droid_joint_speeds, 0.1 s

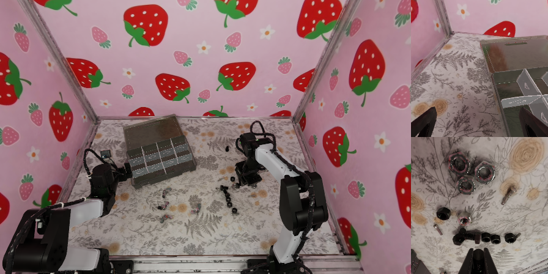R joints 13 102 75 -64 -9 77, 303 -211 82, -5 16 -99, -91 -42 -2, 13. L joints -1 83 24 35 -13 -4, 383 332 105, 90 20 -39, 21 -98 -2, 95. Camera -106 -53 892, 63 -1 -78, -1 -100 0

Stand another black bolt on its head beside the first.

[0.26, 0.29, 0.38, 0.28, 0.89, -0.28, 1.00, 0.00, 0.00, 0.00, 0.00, 0.00, 0.00, 0.00]
